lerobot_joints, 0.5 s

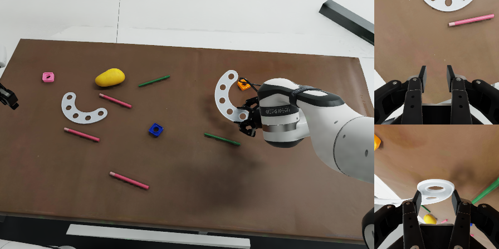R joints 32 4 -9 -137 97 162 26, 538 -174 74, 46 52 -72, -88 18 -43, 52. L joints -8 -19 21 -126 7 108 38, 435 558 238, 0 0 -100, -44 -90 0, 34. Camera 14 -5 929, 48 2 -87, 6 -100 1
{"right_j1.pos": 32.0, "right_j2.pos": 4.2, "right_j3.pos": -9.3, "right_j4.pos": -137.1, "right_j5.pos": 97.0, "right_j6.pos": 161.6, "right_j7.pos": 26.3, "right_grip.pos": 59, "left_j1.pos": -8.5, "left_j2.pos": -18.9, "left_j3.pos": 21.1, "left_j4.pos": -126.4, "left_j5.pos": 7.2, "left_j6.pos": 108.2, "left_j7.pos": 37.9, "left_grip.pos": 39}

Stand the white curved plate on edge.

{"right_j1.pos": 31.3, "right_j2.pos": 10.6, "right_j3.pos": -10.3, "right_j4.pos": -129.3, "right_j5.pos": 81.6, "right_j6.pos": 153.3, "right_j7.pos": 15.4, "right_grip.pos": 14, "left_j1.pos": -8.5, "left_j2.pos": -18.9, "left_j3.pos": 21.1, "left_j4.pos": -126.4, "left_j5.pos": 7.2, "left_j6.pos": 108.2, "left_j7.pos": 37.9, "left_grip.pos": 38}
